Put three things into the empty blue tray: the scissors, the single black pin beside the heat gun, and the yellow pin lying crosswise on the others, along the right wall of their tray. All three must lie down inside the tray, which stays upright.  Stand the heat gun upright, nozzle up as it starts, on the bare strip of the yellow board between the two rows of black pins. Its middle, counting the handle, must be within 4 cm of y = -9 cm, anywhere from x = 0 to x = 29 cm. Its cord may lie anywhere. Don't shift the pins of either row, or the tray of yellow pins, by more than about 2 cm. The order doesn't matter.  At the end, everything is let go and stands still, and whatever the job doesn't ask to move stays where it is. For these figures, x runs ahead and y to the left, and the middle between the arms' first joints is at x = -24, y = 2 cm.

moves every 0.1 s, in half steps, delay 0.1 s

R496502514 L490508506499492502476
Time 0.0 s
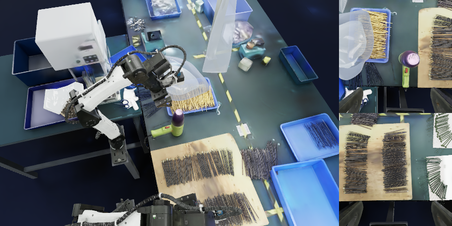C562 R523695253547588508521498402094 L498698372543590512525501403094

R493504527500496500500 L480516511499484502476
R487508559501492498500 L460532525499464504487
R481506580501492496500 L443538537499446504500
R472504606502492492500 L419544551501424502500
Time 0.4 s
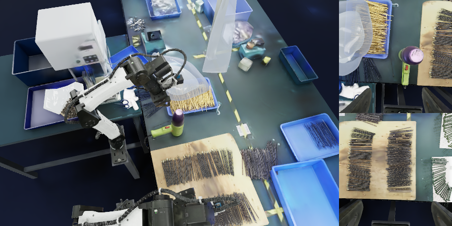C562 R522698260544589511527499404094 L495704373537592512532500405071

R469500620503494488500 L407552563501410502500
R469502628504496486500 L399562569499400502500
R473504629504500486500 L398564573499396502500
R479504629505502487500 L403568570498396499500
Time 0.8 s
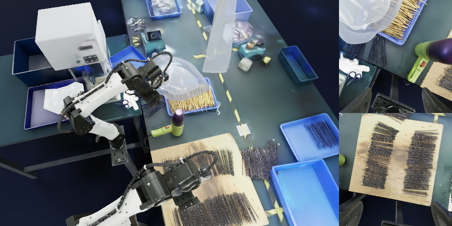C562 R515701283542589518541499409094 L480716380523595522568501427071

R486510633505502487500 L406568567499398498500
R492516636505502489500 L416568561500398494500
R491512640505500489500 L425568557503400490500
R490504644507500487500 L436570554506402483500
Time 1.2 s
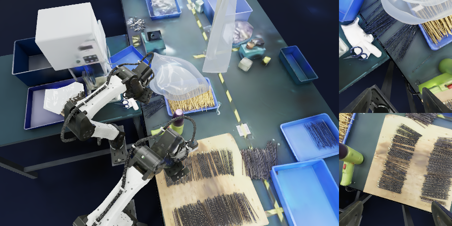C562 R508705307542588522550498414094 L465730389507597524595501470071

R490492648512498485500 L445572552509402480500
R492492651514496485500 L450570551514402479500
R494496649512496487500 L453568552518402478500
R500504636511496488500 L451562553519408482500
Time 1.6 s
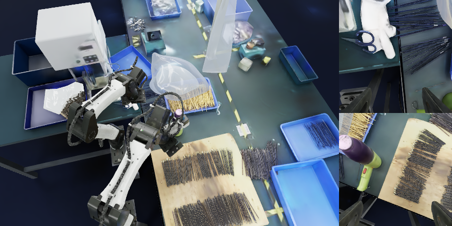C562 R503710331541587527557498418094 L455745394500597523598496518071

R502508627509496490500 L449558555521412485500
R507508601509498490500 L447546554518424488500
R508502589509498490500 L446542550514434493500
R508498564508500492500 L452528541511450497500
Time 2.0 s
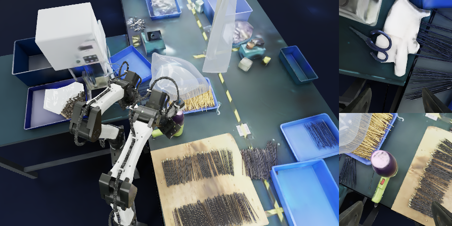C562 R501715350540586530562498422094 L447756400496596526582488555071

R510492550508502492500 L460518533509462498500
R510488532506504493500 L474506522508476502500
R511484520506504493500 L482502514505484503500
R509484513504504493500 L488502507503490505500
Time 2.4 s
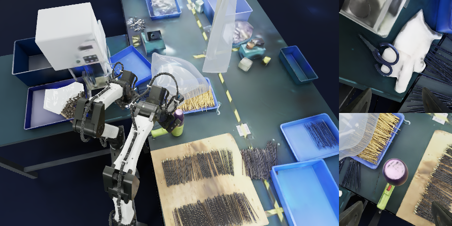C562 R501716356540586532563499423094 L443759404494596529571484568071

R508484508504504493500 L487502503501492504500
R508484508504504493500 L487502501501494504500
R508484508504504493500 L487502501501494504500
R508488508503504495500 L487502501501496504500
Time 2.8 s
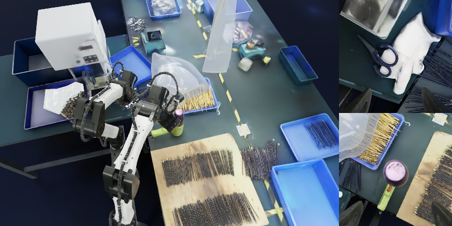C562 R502716357541585532563499422094 L442759405493595529570484569071

R507494506 L492502500
R503500503 L494500500
hold
hold
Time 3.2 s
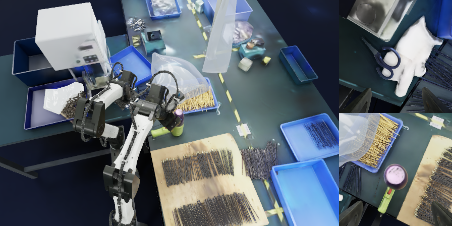C562 R502715358544584533562498421094 L441759405491595530569485570071

hold
hold
L500500500496510499500
L500500500494518500500
L499500502489540501500
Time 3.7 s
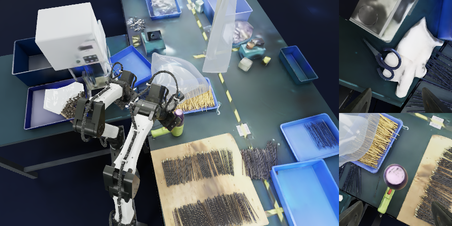C562 R502715358544584533562498421094 L440759405490595529569485570071

L503498503485560500500
L507496506481578501500
L512490509481590501500
L514488508481596503500
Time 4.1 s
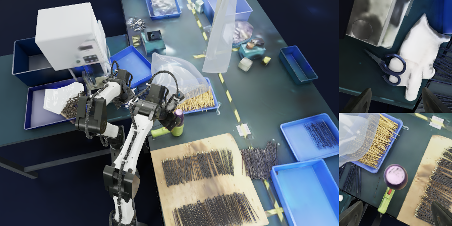C562 R502714358544584533562498421094 L437760406493597525583492555071

L514488502481598503500
L513490497478600507500
L511490497480600507500
L511490497481600510500
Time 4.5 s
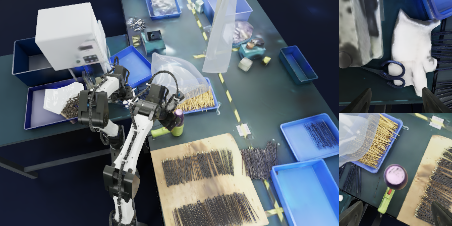C562 R502714358544584533562498421094 L436760408496598519599501517071

L510490494483600510500
L507490496484600512500
L505490497486600513500
L502490499488598515500
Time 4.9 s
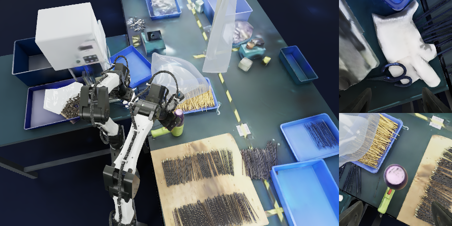C562 R502714358544584533562498421094 L436760408496599514596508472071

L501488498490596516500
L498488499494588517500
L498488499494580515500
L500490500497564512500
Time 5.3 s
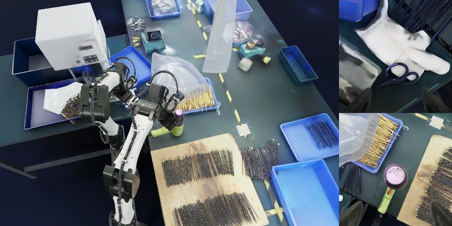C562 R502714358544584533562498421094 L435760408493599514575514436071

L502490499498552508500
L504490499499536504500
L506490500498524501500
L508490500500514500500
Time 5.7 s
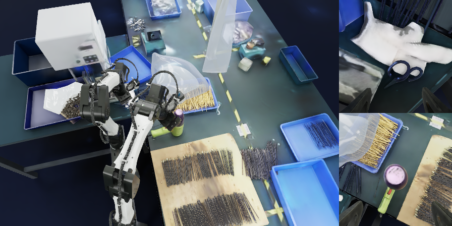C562 R502714358544584533562498421094 L434760408492599514559516421071

L509490498501510498500
L509490498499508498500
L509490498499508498500
L509490498499506498500
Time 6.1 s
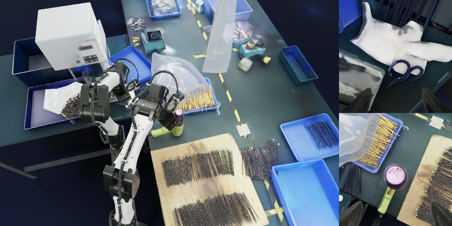C562 R502714358544584533562498421094 L434760408491599514557517420071

L506490500
L506490500
L504492499
L505496497
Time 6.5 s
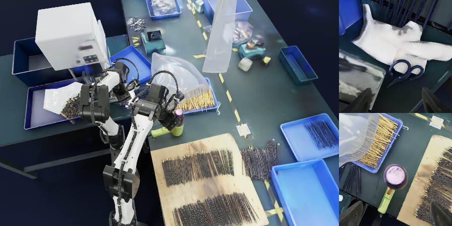C562 R502714358544584533562498421094 L434760409491599514556517419071

L505498497
L504498499
L504498501
L504498501
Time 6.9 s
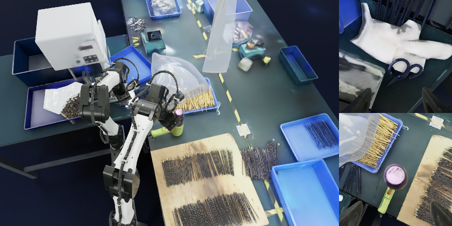C562 R502714358544584533562498421094 L434759408491599513556516418071

L504498501
L504498501
hold
hold
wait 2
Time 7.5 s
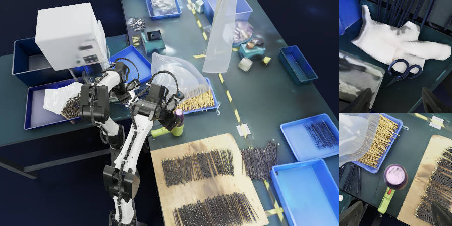C562 R502714358544584533562498421094 L434759408492599514556516418071

L502500501501490498500
L502500501499480496500
L502500499499460489500
L503502497498440485500
L503504495498424483500
L503506495497414481500
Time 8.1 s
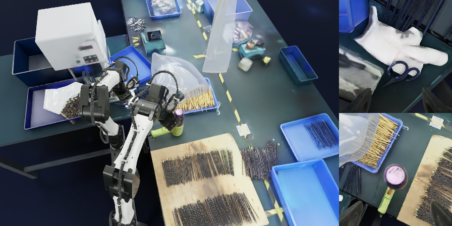C562 R502714358544584533562498421094 L436758409494599514568514428071

L502506494499408479500
L501508496502404478500
L499508496504402478500
L499508496506402479500
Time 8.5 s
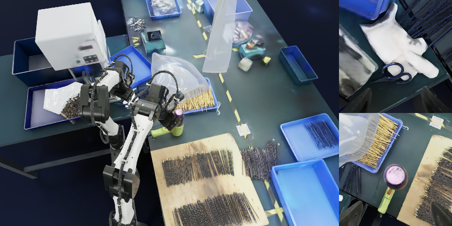C562 R502714358544584533562498421094 L437758409498599513592507460071

L497510495509402482500
L497514495511402482500
L496514499513402483500
L497514505516402486500
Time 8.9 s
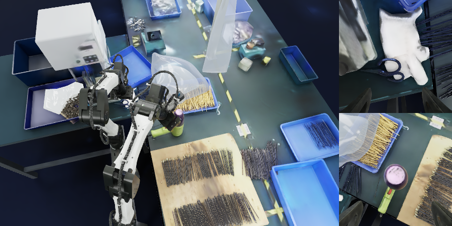C562 R502714358544584533562499421094 L438757407500599515600499503071

L497512510520402489500
L497512510523404491500
L491512510522412495500
L484510512520418501500
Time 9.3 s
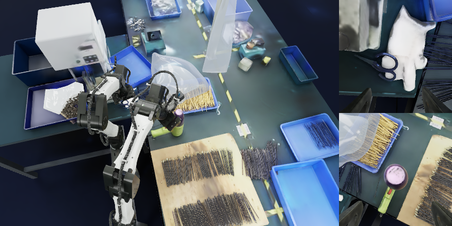C562 R502714358544584533562499421094 L440758406500598521590491543071

L481510516517434505500
L480510513515446506500
L477512510513462507500
L477510509510474509500
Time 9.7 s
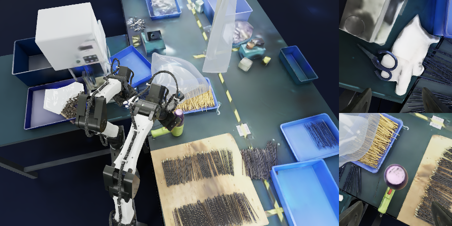C562 R502714358544584533562499421094 L440758407496597525575487565071

L479510509508482508500
L481510510508488508500
L481510510508490508500
L481510510508492510500
